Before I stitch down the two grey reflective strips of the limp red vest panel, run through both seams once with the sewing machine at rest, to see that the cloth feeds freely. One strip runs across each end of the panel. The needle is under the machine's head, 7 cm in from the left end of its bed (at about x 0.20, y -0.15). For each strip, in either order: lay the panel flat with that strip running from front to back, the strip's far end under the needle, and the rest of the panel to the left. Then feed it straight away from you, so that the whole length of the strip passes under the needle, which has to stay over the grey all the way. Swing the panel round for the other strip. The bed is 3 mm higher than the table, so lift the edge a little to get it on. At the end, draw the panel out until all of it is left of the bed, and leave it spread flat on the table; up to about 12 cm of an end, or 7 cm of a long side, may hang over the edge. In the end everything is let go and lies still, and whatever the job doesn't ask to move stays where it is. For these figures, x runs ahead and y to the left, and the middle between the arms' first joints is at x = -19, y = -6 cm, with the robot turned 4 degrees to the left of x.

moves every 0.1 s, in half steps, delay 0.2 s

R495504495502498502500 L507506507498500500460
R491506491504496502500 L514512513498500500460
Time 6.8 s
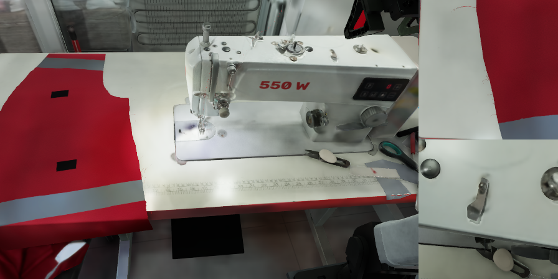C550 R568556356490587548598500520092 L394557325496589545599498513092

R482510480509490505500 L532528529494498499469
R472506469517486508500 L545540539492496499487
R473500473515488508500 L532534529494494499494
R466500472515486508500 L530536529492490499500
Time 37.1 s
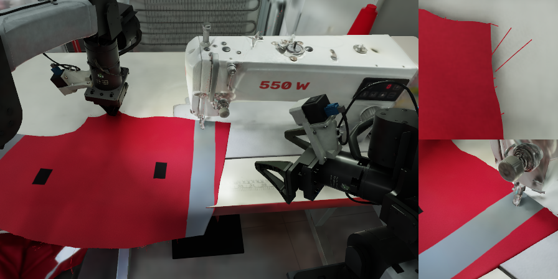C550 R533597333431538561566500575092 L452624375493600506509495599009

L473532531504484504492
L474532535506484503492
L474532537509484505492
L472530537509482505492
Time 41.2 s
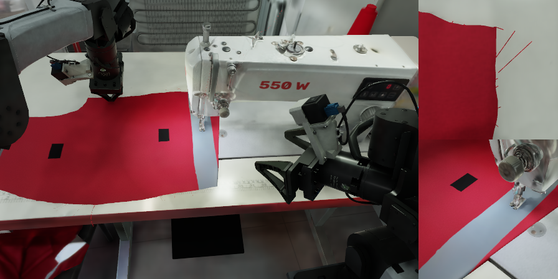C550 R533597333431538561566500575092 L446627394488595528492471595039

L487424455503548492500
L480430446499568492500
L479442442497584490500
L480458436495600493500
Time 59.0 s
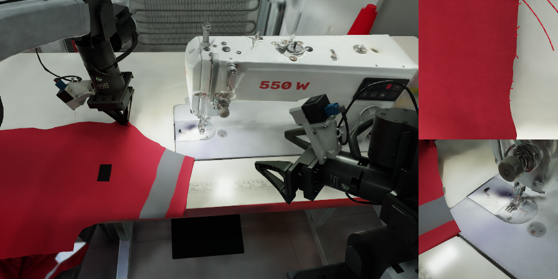C550 R533597333431538561566500575092 L462621365515599495507504600009

L550486500508488501492
L535500506506492501492
L523512509504494504492
L515526510502498504492
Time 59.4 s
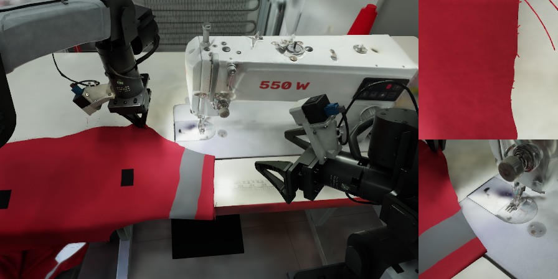C550 R533597333431538561566500575092 L471620363515599497501503600009

L511532511
L511522507
L509516507
L509514509504502504492
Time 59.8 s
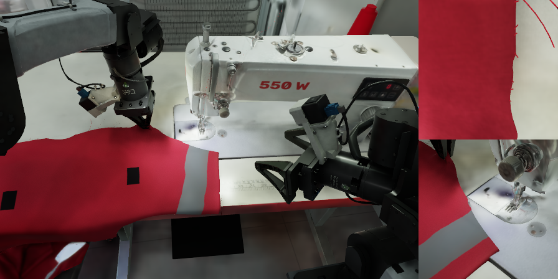C550 R533597333431538561566500575092 L472623365515599498499502600009

L507516509504504504492
L507518509502504504492
L505518509502504504492
L505516507504504504492
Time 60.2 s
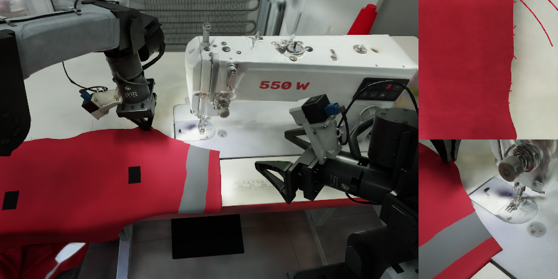C550 R533597333431538561566500575092 L473626366515599498499502600009

L503512506504504504492
L502510504
L500510500
L500510500
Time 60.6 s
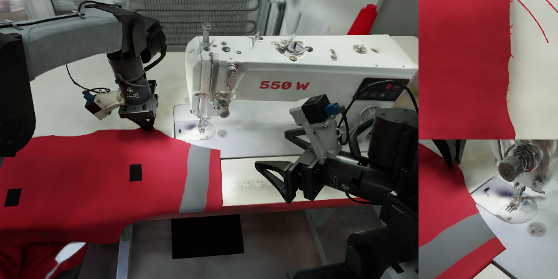C550 R533597333431538561566500575092 L473627367516599499500501600009

L502510500
L502510500
L500508498
L500506498
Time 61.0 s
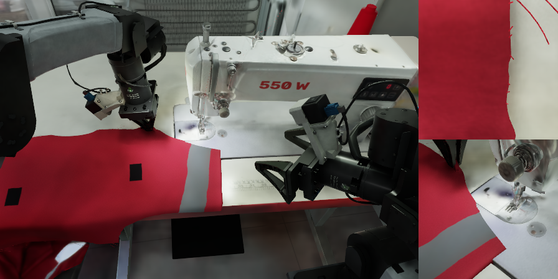C550 R533597333431537561566500575092 L473628368516599499501501600009

L500504496
L501504494
L501504494
L501502494
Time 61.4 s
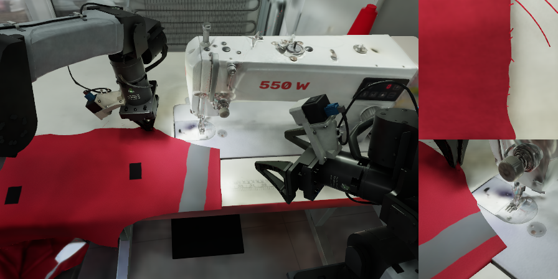C550 R533597333431538561566500575092 L473628368514599500501500600009

L500502496
L500502496
hold
hold
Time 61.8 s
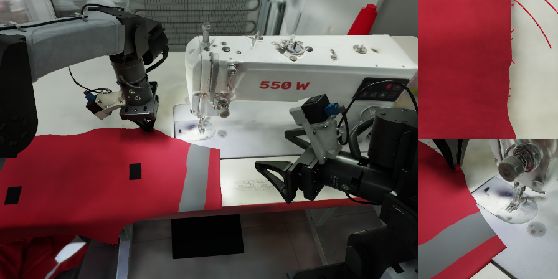C550 R533597333431537561566500575092 L473629368514599500501500600009

hold
hold
hold
L502500502
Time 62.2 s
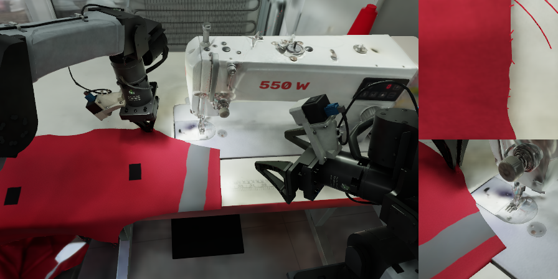C550 R533597333431537561566500575092 L473629368513599500501500600009

L503500506
L502502514
L503500524502502498492
L502496534508502497492
L501492544512502497492
L497490547514502498492
L496490549516500498492
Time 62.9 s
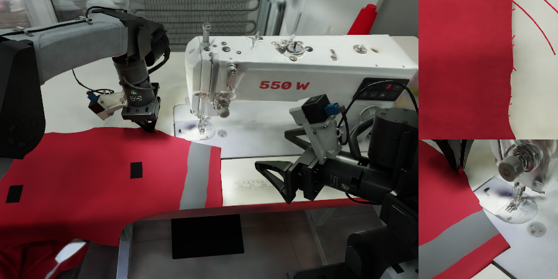C550 R533597333431537561566500575092 L474630369513599499503500600009

L490490550518498500492
L486488554520498500492
L482486556520498500492
L480486557520496500492
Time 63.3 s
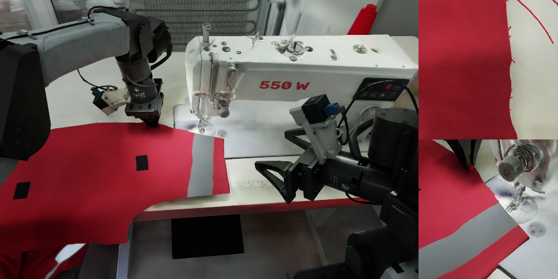C550 R533597333431537561566500575092 L475630373515599504505496600009

L479484559520496500492
L477484559520496502492
L479484559522496501492
L479482559522496501492
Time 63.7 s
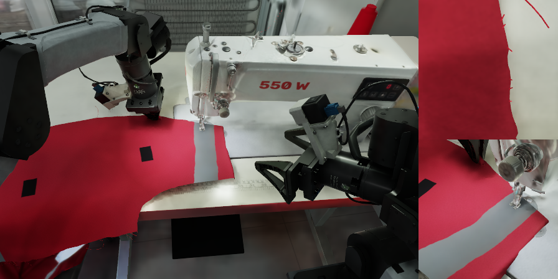C550 R533597333431537561566500575092 L475630379516598512505487599009

L478482555520496502492
L476482553520496502492
L477482559522496499492
L475482559522496499492
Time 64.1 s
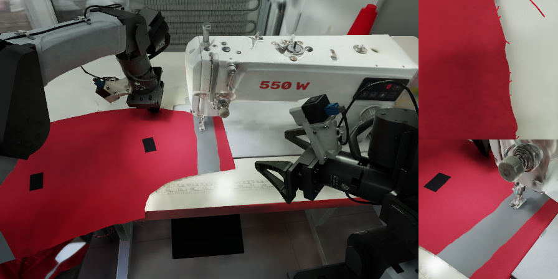C550 R533597333431537561566500575092 L475629385516596521505478597009

L473482560522496501492
L473484560523496503492
L473486562525496503492
L473484566527496503492
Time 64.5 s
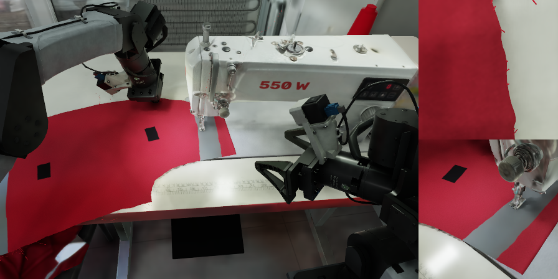C550 R533597333431537561566500575092 L474627393518593531504467594009

L469484566527496503492
L467488562525496503492
L467492562523496503492
L467496558523496503492
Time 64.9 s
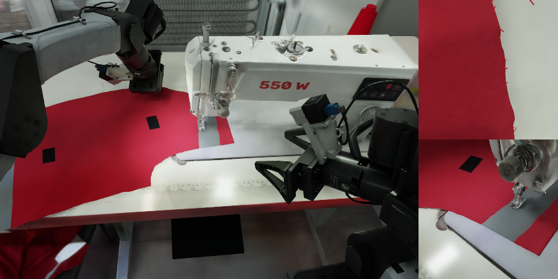C550 R533597333431537561566500575092 L475625402519587545504454589009

L469498544515496504492
L471492542515496504492
L471490544516496502492
L474484549520494502492
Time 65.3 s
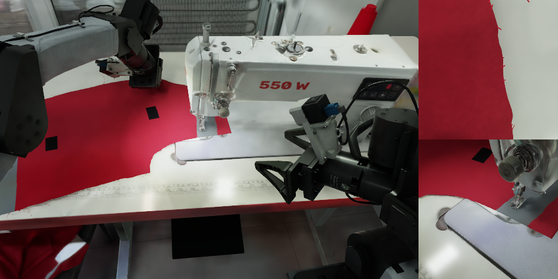C550 R533597333431537561566500575092 L473625408520583553504445584009

L470482538514494502492
L471486532512494503492
L474488533512496503492
L472490534512496503492
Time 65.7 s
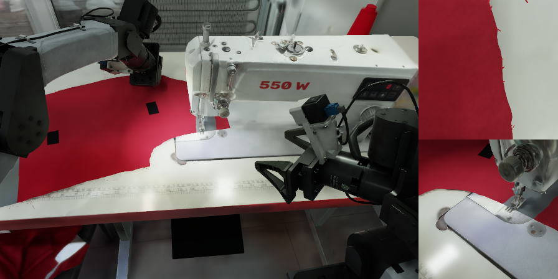C550 R533597333431537561566500575092 L473624413520579559504440580009

L471494532510494503492
L471492532510494503492
L472490534512494503492
L473484529512496501492
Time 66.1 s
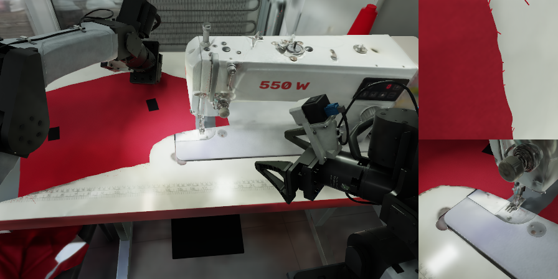C550 R533597333431537561566500575092 L473624415520576562504436577009

L473484525508496501492
L472488517504494502492
L474490515504494502492
L476488515504496502492
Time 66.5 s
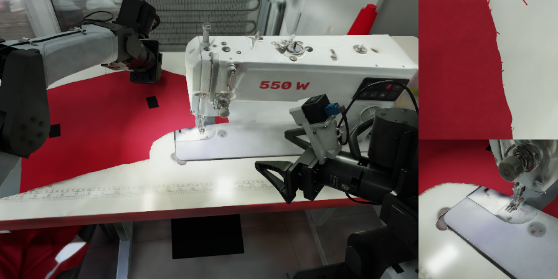C550 R533597333431537561566500575092 L473624417520574564503434575009

L476490515504496502492
L478490515504496502492
L485490512
L497490506
